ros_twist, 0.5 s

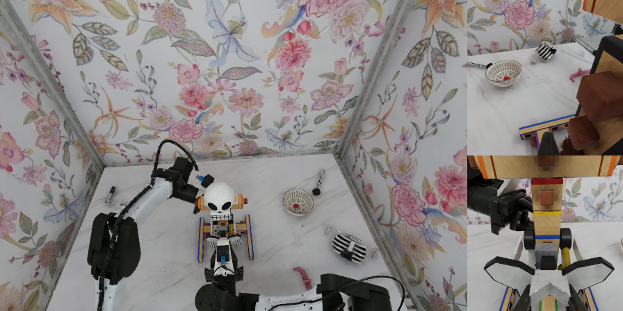R 246 -2 175, 100 -2 -9, -2 -100 -2, 29. L 386 -7 174, -26 -93 -28, -96 27 0, 0. Camera -60 -28 866, 70 -3 -72, -6 -100 -2

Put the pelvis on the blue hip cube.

right_twist: {linear: {x: 0.011, y: 0.000, z: 0.000}, angular: {x: -0.02, y: 0.00, z: -0.01}}
right_gripper: {position: 0.000}
left_twist: {linear: {x: 0.000, y: 0.000, z: 0.000}, angular: {x: 0.00, y: 0.00, z: 0.00}}
left_gripper: {position: 0.000}
